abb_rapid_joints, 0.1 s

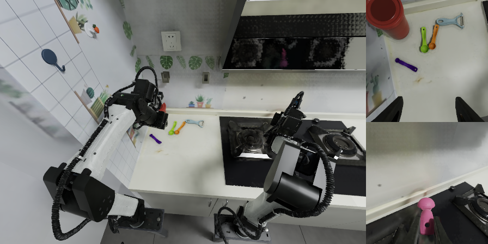R joints -26 94 51 30 8 -4, 432 -451 202, 80 -56 -22, -55 -83 11, 18. L joints -9 81 84 -64 4 3, 332 147 231, 46 -14 -88, -23 -97 4, 67. Camera -84 -16 718, 65 9 -75, 8 -100 -4
T_ROB_R: MoveAbsJ [-26.1,93.8,51.4,29.8,8.4,-4.4], vmax, fine, tool0;
T_ROB_R: g_MoveTo 18.1;
T_ROB_L: MoveAbsJ [-9.0,81.4,84.0,-64.2,3.9,2.8], vmax, fine, tool0;
T_ROB_L: g_MoveTo 67.0;

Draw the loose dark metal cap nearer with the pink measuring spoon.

T_ROB_R: MoveAbsJ [-29.2,101.8,59.7,24.1,10.2,-0.2], vmax, fine, tool0;
T_ROB_R: g_MoveTo 0.0;
T_ROB_L: MoveAbsJ [-8.3,79.9,83.3,-61.4,2.4,3.9], vmax, fine, tool0;
T_ROB_L: g_MoveTo 67.3;
